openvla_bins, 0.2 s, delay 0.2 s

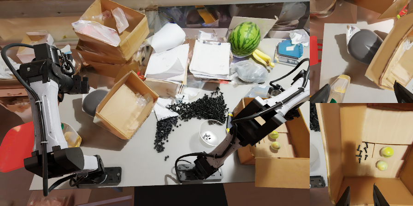R 499 72 753, 3 55 83, 100 2 -4, 32. L -318 -57 709, -2 9 100, 100 -5 3, 92. Camera 865, -2 -55 -83

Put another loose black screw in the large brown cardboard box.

128 128 128 128 128 128 87 128 128 128 128 128 128 255
